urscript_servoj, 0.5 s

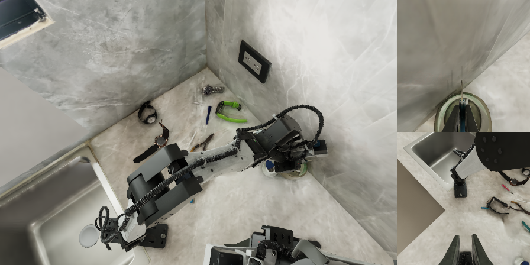R joints 86 49 83 -79 -1 -1, 13 -41 329, 4 70 -71, 100 -6 0, 15. L joints -55 121 83 -3 29 21, 255 -267 91, -1 -82 -58, -100 -1 3, 8. Camera 60 -5 717, 39 9 -92, 10 -99 -6
servoj([1.4944, 0.8566, 1.4422, -1.3754, -0.0106, -0.0090]) # right
rq_move(214) # right
servoj([-0.9524, 2.1128, 1.4481, -0.0526, 0.5040, 0.3668]) # left
rq_move(234) # left

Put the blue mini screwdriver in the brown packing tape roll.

rq_move(213) # right
servoj([-0.9513, 2.0918, 1.4473, -0.0525, 0.5033, 0.3632]) # left
rq_move(254) # left
